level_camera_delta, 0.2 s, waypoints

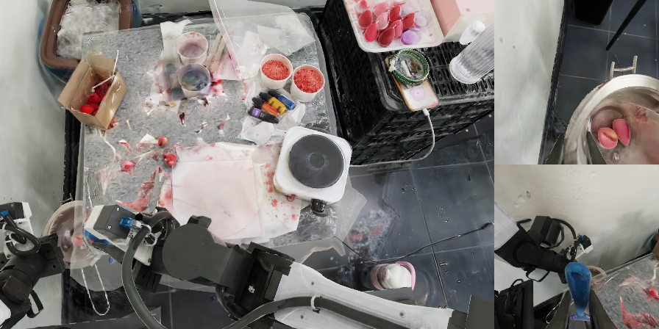R -173 507 41, -94 28 21, 26 17 95, 16. L -357 726 56, -11 82 56, 97 -4 24, 18. Camera 682, 5 96 29, 100 -5 0

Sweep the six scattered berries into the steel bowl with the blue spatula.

R497505510500502500484 L503500494499501499482
